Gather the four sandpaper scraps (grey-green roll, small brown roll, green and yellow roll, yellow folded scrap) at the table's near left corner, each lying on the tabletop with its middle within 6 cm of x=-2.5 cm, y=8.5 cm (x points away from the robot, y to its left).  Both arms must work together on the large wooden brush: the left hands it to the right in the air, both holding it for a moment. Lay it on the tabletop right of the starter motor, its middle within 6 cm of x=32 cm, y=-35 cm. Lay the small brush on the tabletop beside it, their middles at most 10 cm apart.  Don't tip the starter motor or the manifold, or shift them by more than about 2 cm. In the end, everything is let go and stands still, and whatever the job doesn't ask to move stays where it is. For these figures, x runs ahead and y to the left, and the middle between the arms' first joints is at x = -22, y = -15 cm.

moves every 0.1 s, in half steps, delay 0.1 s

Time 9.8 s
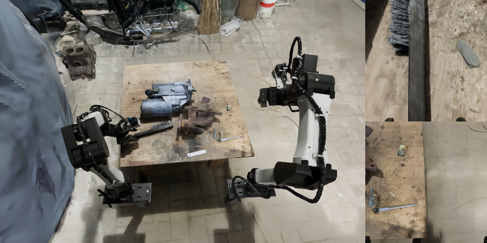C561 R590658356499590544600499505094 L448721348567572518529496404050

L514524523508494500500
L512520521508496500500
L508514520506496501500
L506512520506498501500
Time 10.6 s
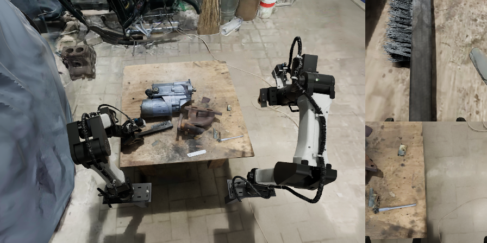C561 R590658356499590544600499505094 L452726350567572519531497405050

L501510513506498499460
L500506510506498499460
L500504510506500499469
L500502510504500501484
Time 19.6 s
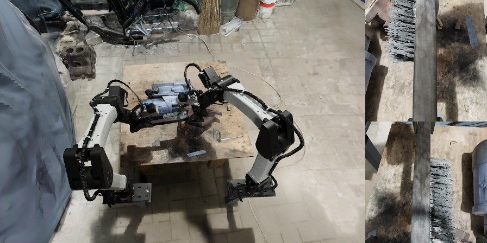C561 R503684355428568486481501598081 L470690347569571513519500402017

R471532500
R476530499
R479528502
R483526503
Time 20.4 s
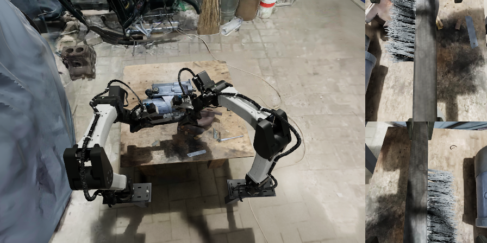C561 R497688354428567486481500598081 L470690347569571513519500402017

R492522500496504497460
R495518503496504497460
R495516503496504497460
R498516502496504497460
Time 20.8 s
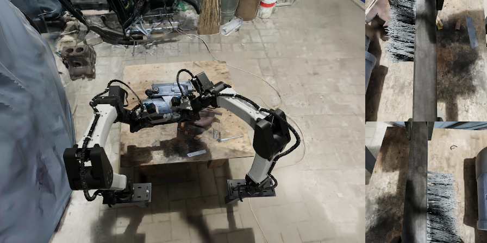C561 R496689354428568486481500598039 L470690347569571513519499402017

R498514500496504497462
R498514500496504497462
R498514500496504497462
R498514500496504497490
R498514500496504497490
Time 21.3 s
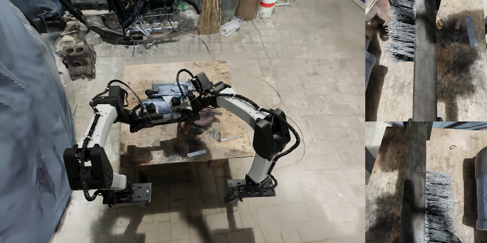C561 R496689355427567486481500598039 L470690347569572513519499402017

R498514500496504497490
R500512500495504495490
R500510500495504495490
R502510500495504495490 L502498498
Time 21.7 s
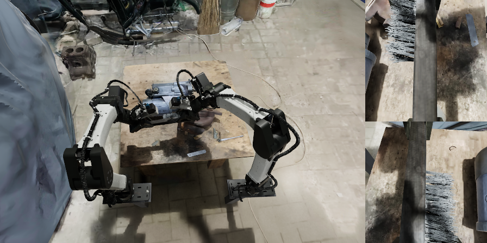C561 R495690355427567486481500598039 L470690347568572513519500402017

R502510500495504495490 L504498499
R500510500495502495490 L502498498
R500510498495504495490 L504498499
R502510500495504495490 L504498501
R502510500495504495490 L502498498
R502510500495502495490 L502498498
R502510500495504495490 L504498499
R502510500495504495490 L504498501
R500510500495502495490 L504498499
R500510500495502495490 L502498498
R502510500497502495490 L504498499
R502510500497504495490 L504498499
R502510500497502495490 L502498500
R502510500495502495490 L504498499
R502510500495504495490 L504498499
R502510500497504495490 L504498499
R502510498497502495490 L504498499
R502510500495502495490 L504498501
R502510498495502495490 L504498501
R502510500497502495490 L502498500500500498540
R500510500497502495490 L502498500500500498540
R500508498 L502498500500500498532
hold
R501494496
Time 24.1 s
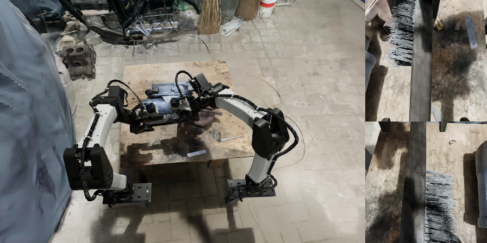C561 R496692355429569487483501599039 L470689347569571513519499402057

R499492496
R499492496
R499492496
R525488499
R548486504
R573480513499502504490
R588470520500506508490
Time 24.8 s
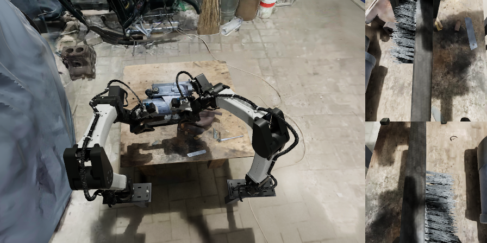C561 R500694356431571487485503599039 L470689347569571513519499402057

R582450529503516513490
R571432531508522518490
R559418539514530521490
R553414550515536524490
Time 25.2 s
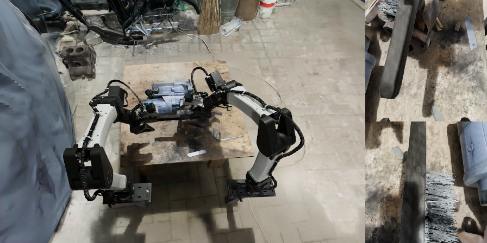C561 R513693363429571496499504600039 L470689347569571513519499402057

R548416563517542526490 L522510494499500504500
R546418571517546524490 L544520487499500506500
R548418575520550523490 L565530481498500508493
R549416580522550521490 L572534476500498510493
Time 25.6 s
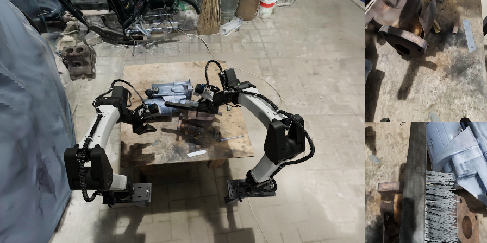C561 R521688372426566514522503598039 L476691344569572510516498401054

R554418585523552517490 L573534485501494513491
R557420588523554515490 L571532490501492513495
R561426590524554513490 L571532494503490513493
R563428589524554511490 L570534496504490511495
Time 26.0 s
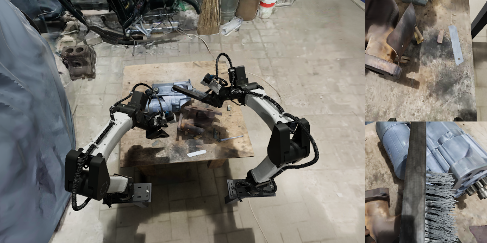C561 R529685383430563534546502589039 L490696339565576506513497401044

R567434592525552509490 L570536496504488511493
R567442592523550507490 L570538498504488511500
R565464589520546504490 L567548500504488511494
R563486589518544504490 L567560502502488511500
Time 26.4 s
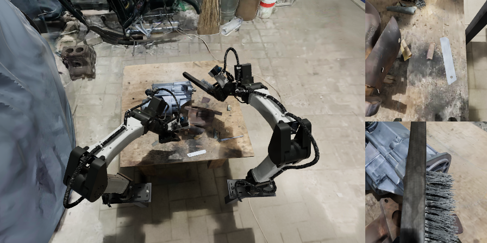C561 R537682393439560552565501576039 L502699335562578505511498401036

R558512584512538501490 L562570505502488511495
R555532579509534498490 L560572508504488509500
R551542570509530498490 L556574516507490506500
R548542565509528496490 L555576520507490504500
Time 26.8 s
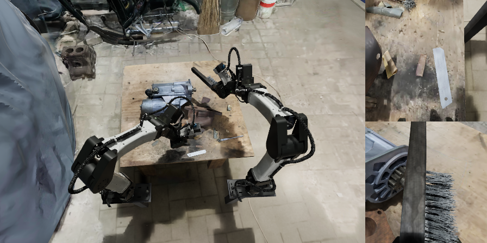C561 R543691401449563558577502564039 L512709333557582503512496401031

R544542562509526496490 L538554522508490502500
R542540564511522496490 L522532521510490500500
R542542562511522496490 L508512520511492498500
R543546560509520496490 L503510515509494498500
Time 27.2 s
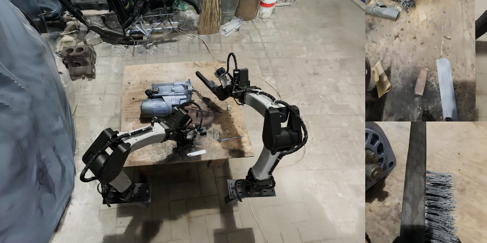C561 R547704406456568559582503557039 L517715334557582506514497401031

R541548558509520496490 L500512510506496499500
R541548558509520496490 L498514508506496501500
R532520550513516499490 L498512508506496501500
R531514547515514499490 L499512506506496501500
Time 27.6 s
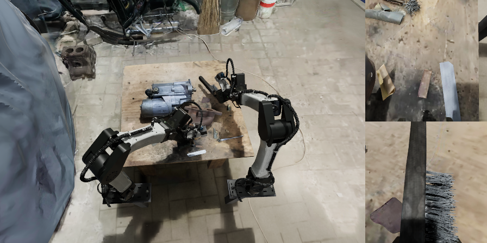C561 R551718409462572558586504551039 L517715334557582506514498401031

R529508547515512499490 L499514506506496501500
R529514547515512499490 L499514506506496501500
R528508541513510499490 L497512505504496501500
R525500538515510499490 L499512506504496501500
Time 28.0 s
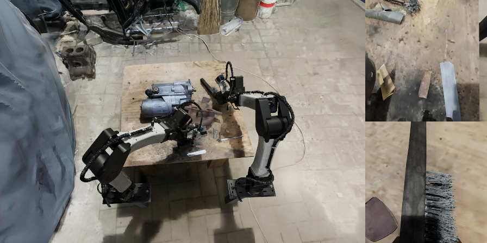C561 R552724411464573558588505548039 L517715335557582507515498401031

R523494536515508497490 L499512506504496501500
R522500533515508497490 L499512506504496501500
R521504529513506497490 L499512506506496501500
R521508525511506498490 L499512506506498501500
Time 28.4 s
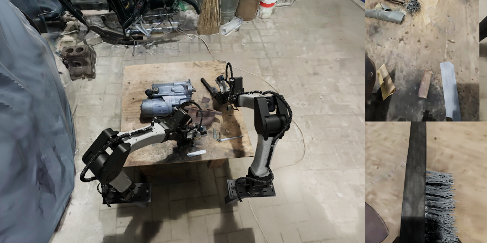C561 R552725413465571561588504547039 L517715335557582507515498401031

R522512521509506498490 L499510506
R523516517507506497490 L499508504
R523518515505506497490 L499508504
R524516511503506496490 L499508504
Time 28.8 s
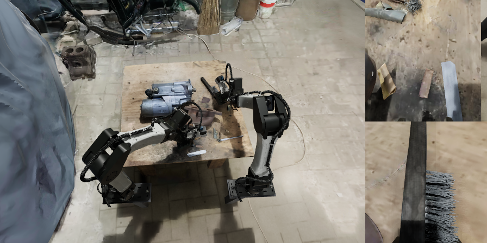C561 R552726415464569563588503547039 L517715335557582507515498401031

R525514509503508496490 L499508504
R525512507501508496490 L499508504
R525512507501508496490 L499508504
R525510507501506496490 L500504502
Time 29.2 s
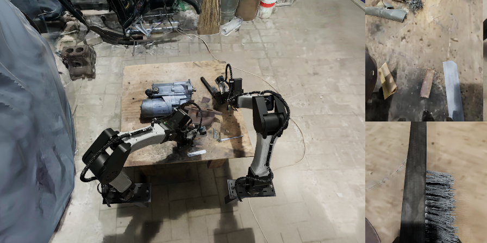C561 R552726415464569563588503547039 L517716335557582509516499401031

R523510507501506496490
R523510507501506496490
R525510507501506496490
R525510507501506496490
R525510507501506496490
R525512507501508496490
R525512507501508496490
R523510507501506496490
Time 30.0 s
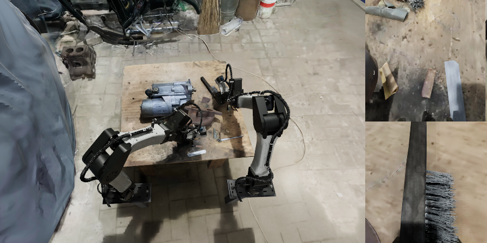C561 R552726415464568563588503547039 L517716335557582509516500401031

R523510507501506496490
R521510506501506496490
R523510507501506496490
R523510507501506496490
R523510507501506496490
R523510507501506496490
R523510507501506496490
R521510506501506496490
R520510504499504496490
R514510501
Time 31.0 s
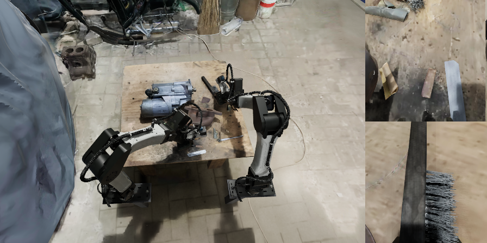C561 R553726416465568565589503546039 L517716335557582509516500401031

R512510501
R512510501
R512504501499502496520 L512516502
R512498501499502496520 L522530505
R517488489499502496518 L527540508
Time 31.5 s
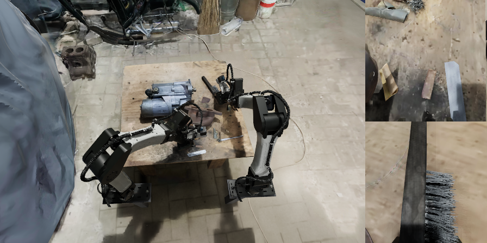C561 R555727416466568565590502544057 L518718335557582509515500401031

R511472476 L529542510
R511458459 L528532512
R516446444 L528526512
R516434442 L524518511
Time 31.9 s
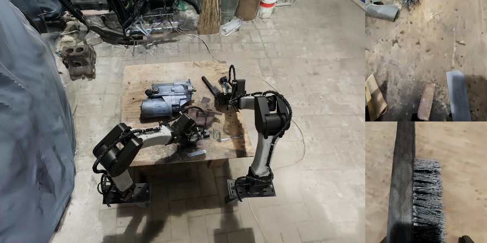C561 R559727412468570564591502542057 L522725335555583508514500401031

R510422451 L520514512
R503420466506492499500 L516508512
R498422473508492500500 L512506511
R493432474508490502500 L509504508
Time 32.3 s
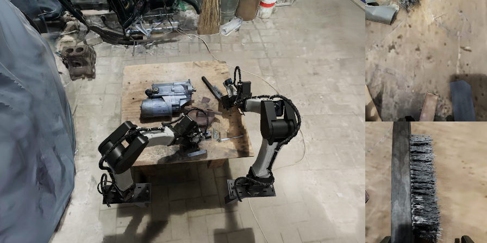C561 R563722406470571564592502540057 L523727336556583508515500401031

R491438474508490502500 L507504508
R490438478508490502500 L503506505
R488436481508490502500 L502508502
R485436483510488502500 L500510502
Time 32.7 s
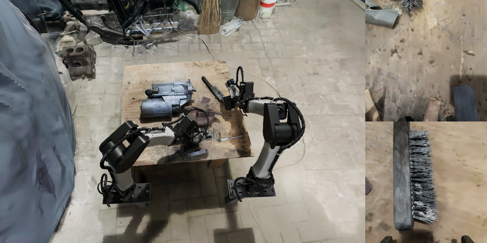C561 R565721403471572563592502540057 L524727336557582509515501401031

R482442486510488502500 L498514500
R482448488510488502500 L496520499
R481450492509488504500 L494520499
R481450494509488504500 L493520496
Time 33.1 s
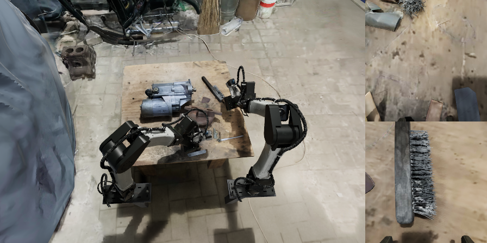C561 R565720402472572563592501540057 L525727337558581510515502401031

R479448494509488504500 L491520496495498505500
R478448495509488504500 L489520496495498505500
R477446495509488504500 L489520496495498505500
R477446495509488504500 L489520496495498505500
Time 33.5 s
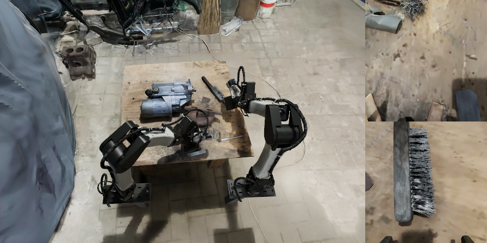C561 R565720402472572563592502540057 L525727337559580511515502401031

R477446495511488504500 L489520494492498507500
R476446497511488504500 L489520494492498507500
R476444497511488504500 L489520494492498507500
R476444497511488504500 L489520494492498507500
R478444497511488504500 L489520494492498507500
R478444497511488504500 L489520494492498507500
R476444497511488504500 L489520494492498507500
R476444497511488504500 L489520494494500507500
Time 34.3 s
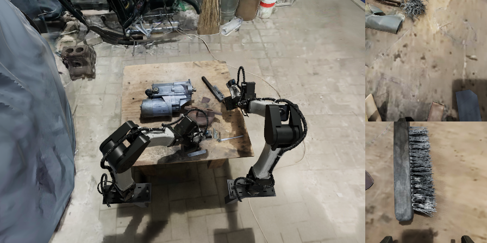C561 R565720402472573563592502540057 L525727337559580511515502401031

R478444497511488504500 L489520494494500507500
R478444497511488504500 L489520494494500507500
R476444497511488504500 L489520494494500507500
R478444497511488504500 L489520494494500507500
R478444497511488504500 L489520494494500507500
R478444497511488504500 L489520494494500507500
R478444497511488504500 L489520494494500507500
R478444497511488504500 L489520494494500507500
R480450500512490502500 L489520494494500507500
R484464501508492502500 L491520494494500507500
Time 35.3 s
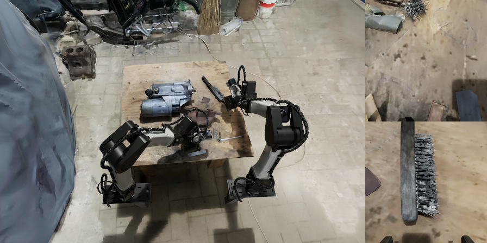C561 R564715402469570564591502542057 L525727337559580511515502401031

R488484499 L491520494494500507500
R492496498 L489520494494500507500
R494496501 L489520494494500507500
R494494501 L489520494494500507500
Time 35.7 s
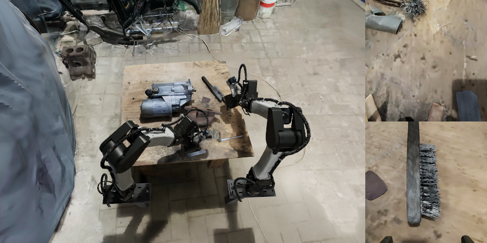C561 R564714402468569564590501543057 L525727337559580511515502401031

R494494501 L489520494494500507500
R492494500 L489514494494500507489
R492494500 L489510494494500507489
R493494503 L489510494494498507474
R493494503 L489510496494498507479
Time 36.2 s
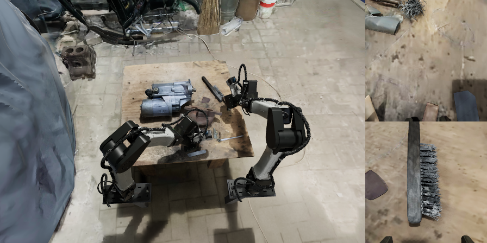C561 R564714402468569564590501543057 L525727337559580510515502401010

R493494503 L487510495494498507491
R493494503 L487510495494498507491
R494494501 L489510494494500507491
R493494503 L487492495494500507491
R495494503 L485472495494500507491
R495494503 L473454494494500507491
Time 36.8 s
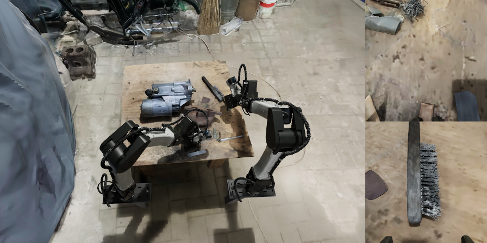C561 R564714402468569564590501543057 L525727337559580510515501401010

R495494503 L461438492497500505491
R495494503 L452424494
R495494503 L451416498
R495494503 L466436497
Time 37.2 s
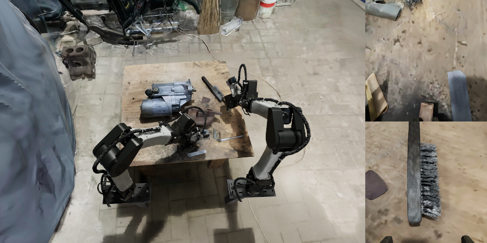C561 R564714402468569564590502543057 L519721336556583509517500401010

R497494504 L479458494
R497494504 L492474490
R497494504 L497474493
R497494504 L498472498501504496491
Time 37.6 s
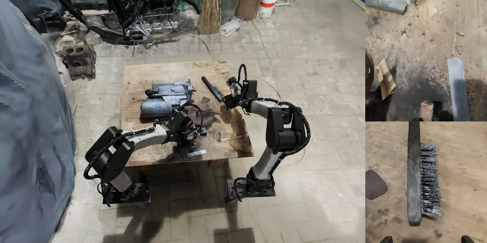C561 R564714401468570564590502543057 L516719335554583509517500401010

R497494504 L500470498501504494491
R497494504 L500470498501504494491
R497494504 L502470500501504494491
R497494504 L502470500501504494491
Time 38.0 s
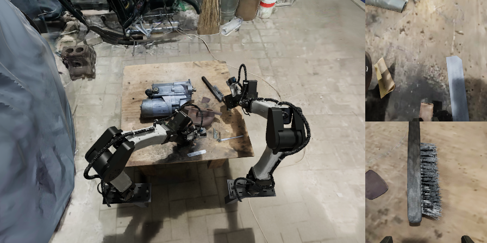C561 R564714401468570564590502544057 L516720335554584508517499401010

R497494504 L502470500501504494491
R497494504 L502468500504504493491
R497494504 L504468501504504493491
R497494504 L504468501504504493491
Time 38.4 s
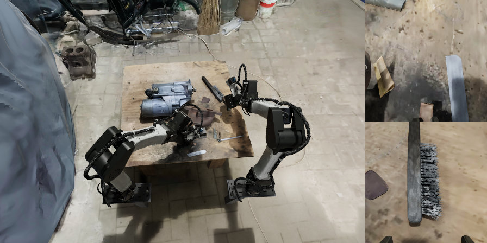C561 R564714402468569564590501544057 L516720335554584508516499401010

R498496502 L504468501504504493491
L504468501504504493491
L504468501504504493491
L502470500501504494491
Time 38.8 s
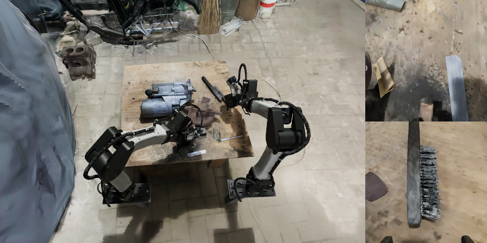C561 R564713402468569565590501544057 L516719335554584508516500401010

L502476500501502494491
L504484503
L505488503
L505490503
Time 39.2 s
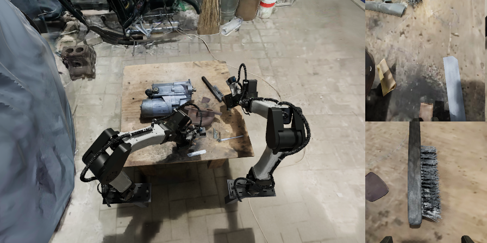C561 R563713402468569565590501544057 L516717335556583508515500401010

L504490503
L504490503
L504490503
L505490503
R508500483496488497500 L479490502500496498491
R516500464491476496500 L453490498500492498491
R523500448487464493500 L426496495500490498491
R531502439486458491500 L410508483498490502491
R529506432484452488496 L406518478495490503491
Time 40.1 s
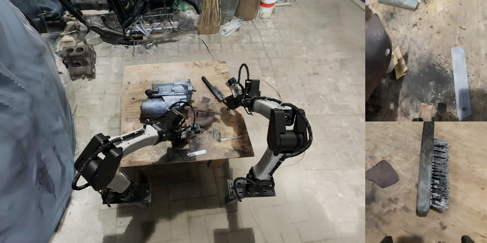C561 R565712397461572557583500556057 L507714336557581514522502402010

R520510423482448488500 L409520477493490503491
R513512417480446488495 L411518477494492501491
R512512413480446488500 L411518477494492501491
R513512411482446488500 L412520473493494503491
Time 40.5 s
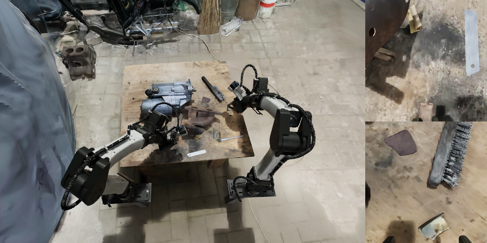C561 R568711389454578543567498575052 L492715336556581519530502405010

R511512408482446488500 L414520472493494503491
R507512407482448488500 L415522468493494503491
R505508407482448486500 L415524468492496500491
R503506407482448486494 L415524466492496500491
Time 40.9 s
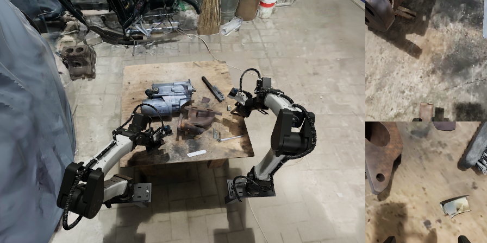C561 R569712379452583527545497589052 L476715335553581525538503408010

R506506405483450484494 L418524464492498500491
R508510404483450482495 L420524461492498498491
R508512402484450480500 L425524460490500498491
R508514402484450478500 L427526458491500496491
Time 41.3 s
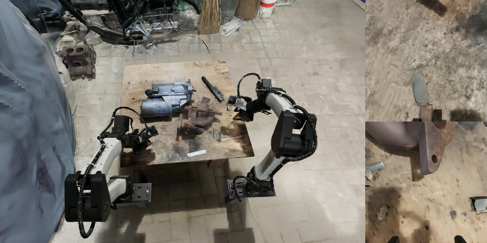C561 R569710369453587514521495598045 L460717335550581531547505412010

R506516401482450478500 L433528457491502496491
R504520415481464484500 L463526462489506494492
R504526415481466484495 L473526464489508494491
R506530415479470485495 L476524468489506492492
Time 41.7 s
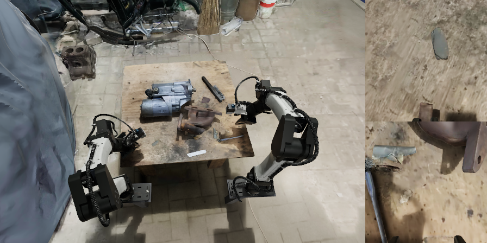C561 R569709363459591507501492600043 L449719333548582532549505413009

R504530415479470485500 L469522471489500492492
R503526425480478488500 L481518475491502492492
R504532433480484490500 L496518481493506492492
R503536439479488492500 L504522482493506492492
